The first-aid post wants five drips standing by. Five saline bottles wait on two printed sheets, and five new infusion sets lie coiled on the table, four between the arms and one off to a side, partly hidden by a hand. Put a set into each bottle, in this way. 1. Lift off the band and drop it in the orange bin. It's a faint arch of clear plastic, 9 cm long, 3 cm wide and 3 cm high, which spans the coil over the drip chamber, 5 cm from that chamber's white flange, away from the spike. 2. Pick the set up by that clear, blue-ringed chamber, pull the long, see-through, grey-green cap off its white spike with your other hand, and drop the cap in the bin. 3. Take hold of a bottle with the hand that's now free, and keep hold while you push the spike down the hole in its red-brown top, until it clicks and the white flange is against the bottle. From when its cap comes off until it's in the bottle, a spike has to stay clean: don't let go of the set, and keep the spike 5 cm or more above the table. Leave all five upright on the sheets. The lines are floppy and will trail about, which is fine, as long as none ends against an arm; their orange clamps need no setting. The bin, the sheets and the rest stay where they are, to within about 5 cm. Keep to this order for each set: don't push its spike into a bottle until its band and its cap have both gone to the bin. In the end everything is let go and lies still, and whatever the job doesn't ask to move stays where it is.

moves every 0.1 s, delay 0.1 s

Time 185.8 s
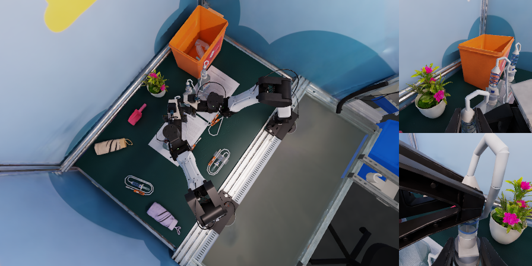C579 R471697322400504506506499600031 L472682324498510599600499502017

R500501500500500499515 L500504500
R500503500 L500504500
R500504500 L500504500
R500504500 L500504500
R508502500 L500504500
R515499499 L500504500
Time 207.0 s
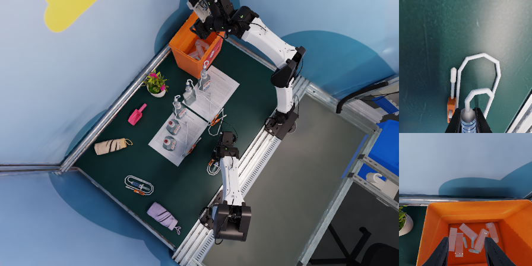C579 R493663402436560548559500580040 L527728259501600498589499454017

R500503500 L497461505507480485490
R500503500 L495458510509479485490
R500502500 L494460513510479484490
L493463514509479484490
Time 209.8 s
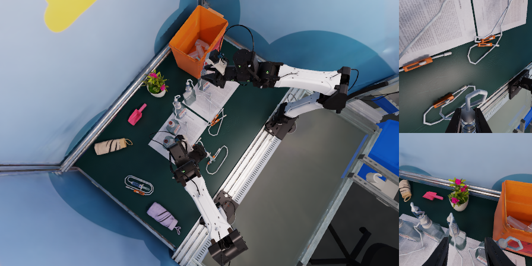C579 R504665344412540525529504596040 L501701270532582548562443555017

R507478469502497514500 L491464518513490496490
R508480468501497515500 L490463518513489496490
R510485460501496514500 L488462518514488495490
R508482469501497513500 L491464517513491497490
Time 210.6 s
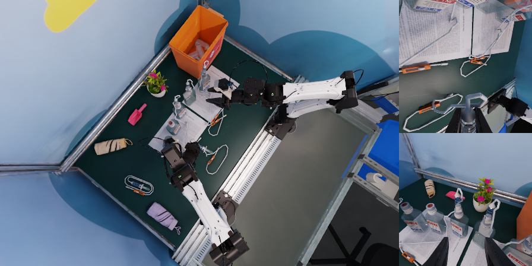C579 R508670320405529514515502599040 L495696274527575560538434565017

R508483473500498514500 L490462516513490497490
R508483472499498515500 L490462517513490497490
R511489464499496515500 L487460517514488497490
R508487472499497514500 L489462515513491498490
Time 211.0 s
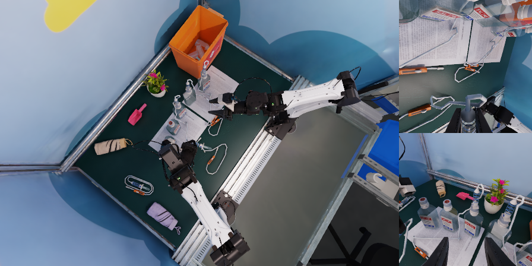C579 R510674307403523506506501600040 L491693276523572566524430568017

R508484475499498515500 L489461515513490498490
R508484472499498515500 L488461515513489497490
R509490464500496515500 L487459516514488497490
R506490473500497512500 L489461514513490499490
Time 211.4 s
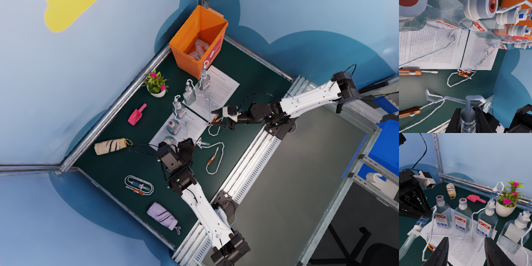C579 R513676298401516501501500600040 L488690278519569570512428568017

R500492475499498512500 L488460515513489499490
R496491472499497513500 L485460515513487498490
R496493467499496513500 L483460514513486498490
R487490477499498511500 L486463512511490501490
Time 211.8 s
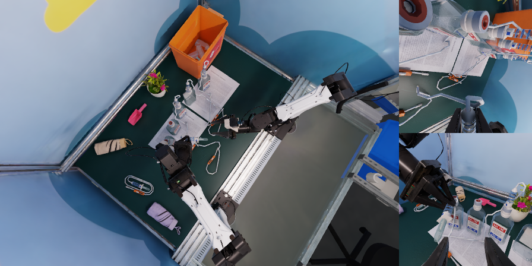C579 R512680287401510495495498600040 L486687280514565575499425566017

R480482490498500510500 L490466510510494503490
R476476497497501510500 L494468508510497505490
R477471499496501510500 L495468508510499506490
R484472500496501509500 L495469508509500507490
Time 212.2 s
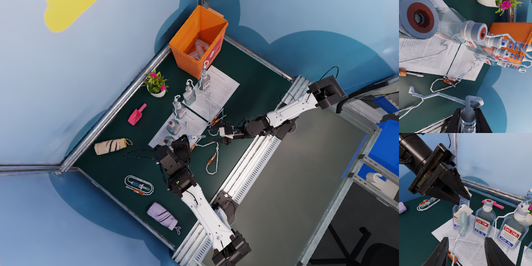C579 R507683282401508494494497600040 L484686281511564576491424564017

R487476499497500507500 L496470507509501507490
R488479498497499506500 L497473506508501507490
R487480498498499506500 L498481504506501505490
R488482498498499505500 L499491503503501503490
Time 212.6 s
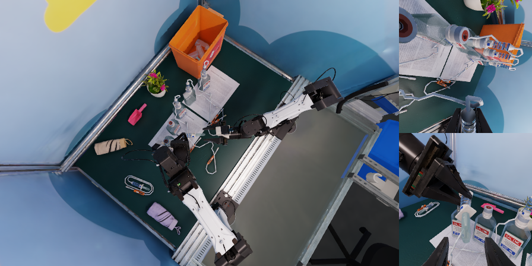C579 R503681282400506495494498600040 L483680282508559580494420559017

R488482498498500505500 L500499502
R488481499498500505500 L501502501
R489481499498500505500 L500503500
R492482500498500505500 L500503500
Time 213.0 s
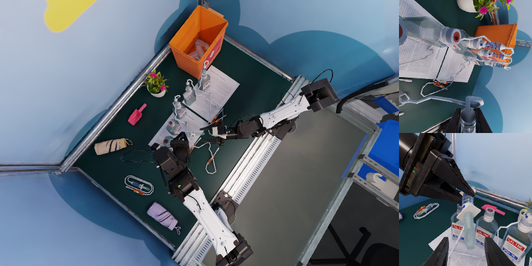C579 R500681282400506495495498600040 L482678283507557582496418558017

R495483499498499505500 L500503500
R496483499498499505500 L500502500
R497483499498499505500 L500502500
R497483500498500505500 L500502500
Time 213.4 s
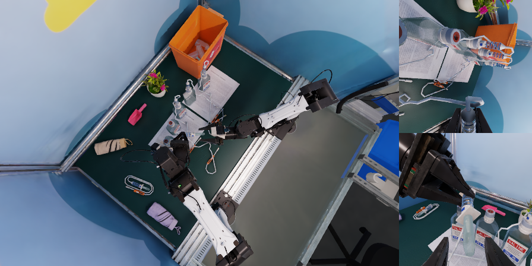C579 R499681282400505494494498600040 L482678283507557582496418558017

R497483500498500505500 L501502500
R497484500498500504500 L500502500
R499488500499500503500 L500502500
R500494500 L500502500
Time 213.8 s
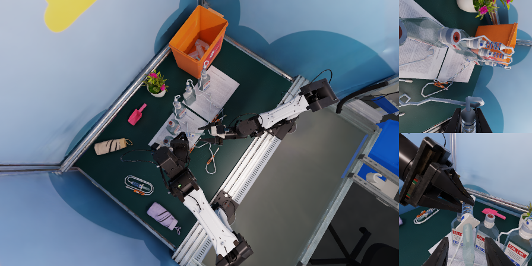C579 R498678282400502494494499600040 L482678283507557582496418558017

R501497500
R501498500
R501498500
R501498500
R501498500
R501498500
hold
R501498500
hold
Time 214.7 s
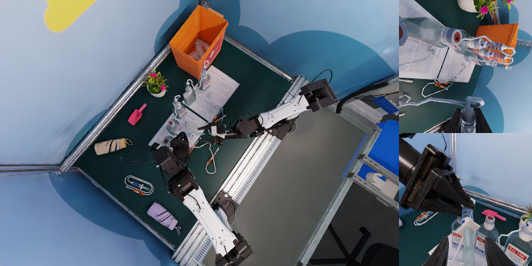C579 R498677282400501494494499600040 L482678283507558581496419558017

hold
hold
hold
hold
R502502501500500500486
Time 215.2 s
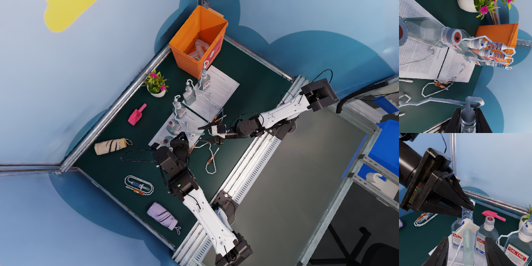C579 R498677282400501494494499600040 L482678283507558581496419558017

R504503502500501500486
R504503502500501500474
R503504502500500500481
R503505501500500500491
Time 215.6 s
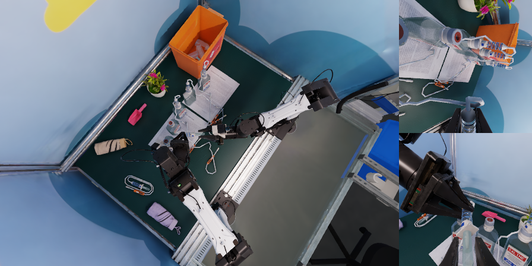C579 R498676282400500494494499600014 L482678283507558581496419558017

R503506501
R503506501
R503506501
R503506501 L487498501500495504490
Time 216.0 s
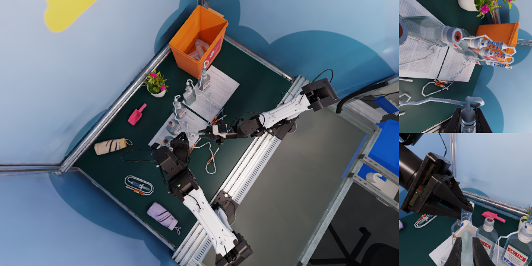C579 R499676282400499494494500600011 L483678283508558581496419558017

R503506501 L473497501500490509490
R504506500 L460495501500485514490
R505506500 L447492500501481518490
R507505501 L443491499501481519490
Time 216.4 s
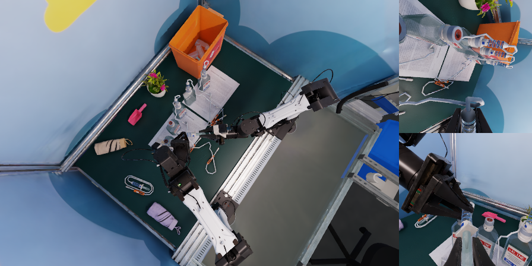C579 R499676282400499494494500600011 L483679283509558581496419559017

R509504502 L438489499501480519490
R513504502 L437489498501481518490
R517503502 L436488497501482518490
R526503502 L434489496502483517490
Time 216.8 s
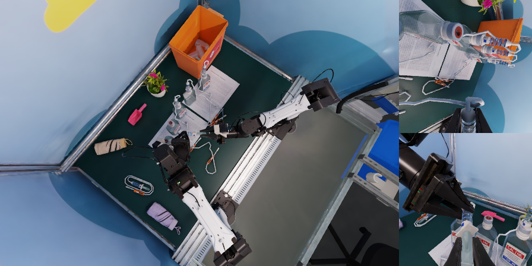C579 R500677283400499494494500600011 L484680284512559580496420559017

R533503501 L429490494501483517490
R527504501 L425490493501480519490
R518503501 L418490493501476522490
R501497511 L461491498502489518490
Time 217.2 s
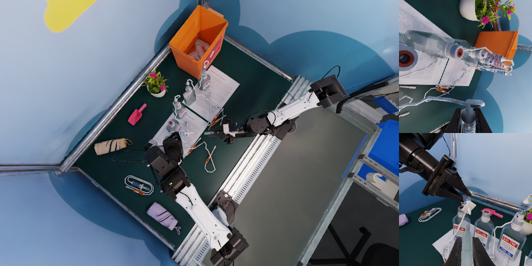C579 R509676283400499493493500600011 L472678282501559581495419559017

R495497522501502497500 L491494505501499515490
R494491533501502497500 L497493505501502516490
R493487539 L499492505502503518490
R493487537500500498500 L499490503502503519490
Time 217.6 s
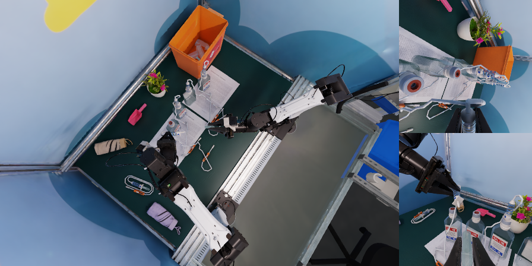C579 R509674292400499498498499600011 L466677283492558581504419558017

R493491522500498498500 L499491501502502516490
R492489520500497498500 L500493501502502516490
R491485524500497498500 L500495501502502517490
R491479534 L501495502502503518490
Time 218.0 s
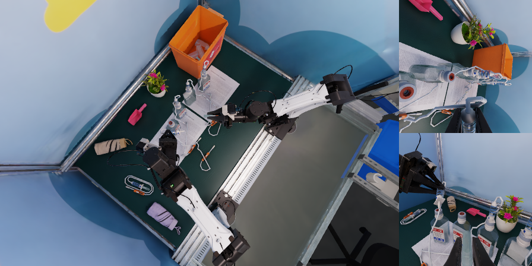C579 R507673303400502501501499600011 L467674284487555583517419556017

R493481524 L500494501502502515490
R493483521499497499500 L499493502502502516490
R492485524499497499500 L499494502502502517490
R491482534 L500494503502503519490
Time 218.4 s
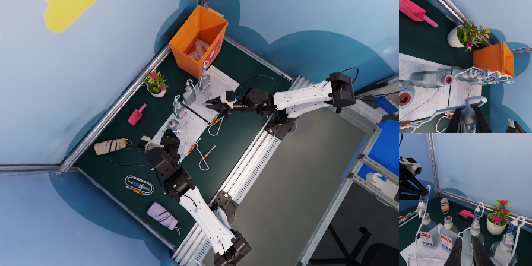C579 R506668314400502502502499600011 L467672285484552584529421554017

R493484525 L499495501502502516490
R492487523499497499500 L498494502502502516490
R491490526499497498500 L498494503503502517490
R489489536499499497500 L499495504503503519490
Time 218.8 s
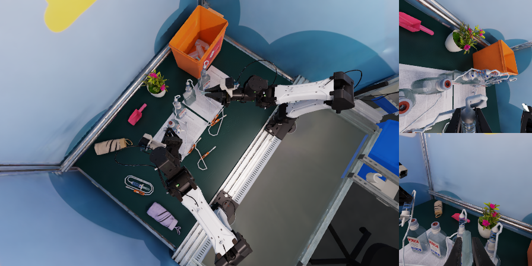C579 R505664325400501504504499600011 L467671286481549585541425552017

R490492528 L499496503503502516490
R490496525499497497500 L498494503503502516490
R489498529499497497500 L497493504503502517490
R488496539 L498493505503503519490
